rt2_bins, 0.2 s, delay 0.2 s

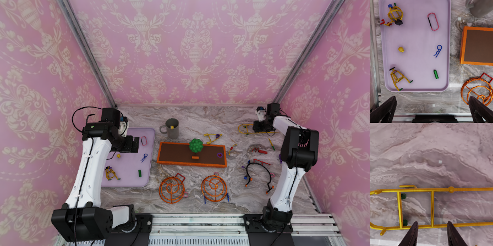R 502 -385 54, 46 3 -89, 7 -100 0, 38. L 257 319 239, 32 0 -95, -1 -100 -1, 94. Camera -120 58 882, 63 0 -78, 0 -100 0

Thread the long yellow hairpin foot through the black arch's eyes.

0 132 129 124 128 128 128 180 128 128 128 128 128 128 0
